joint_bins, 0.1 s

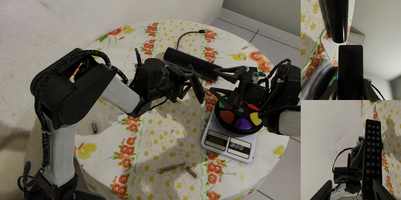R joints 8 102 48 39 -62 86, 390 -65 185, 33 94 -12, -18 -6 -98, 65. L joints -26 111 48 48 15 -98, 439 8 122, 73 -64 -24, 31 -1 95, 39. Camera -120 -2 719, 59 15 -80, 26 -97 0

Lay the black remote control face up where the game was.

128 128 128 128 128 128 177 128 128 128 128 128 128 67
